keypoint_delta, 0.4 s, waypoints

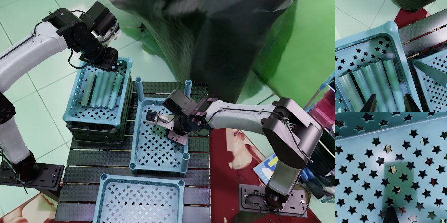R 9 902 398, -40 91 10, 27 2 96, 0. L -180 737 564, 21 95 22, 90 -10 -42, 37. Camera 950, 0 88 48, 100 -1 0

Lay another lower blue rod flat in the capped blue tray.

R515517491510504494510505494 L480502454586437500614435564
